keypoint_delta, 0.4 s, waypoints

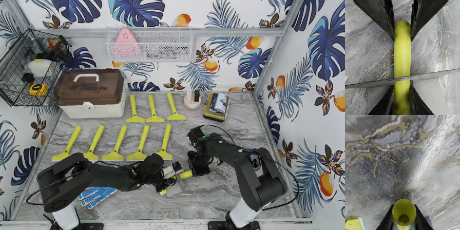R 97 860 361, -19 98 -6, 28 0 -96, 28. L 5 866 334, 68 70 22, 30 1 -95, 23. Camera 883, 0 78 63, 100 0 0

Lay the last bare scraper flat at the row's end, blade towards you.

R497498499488498521500499479 L500505499492503519505504476
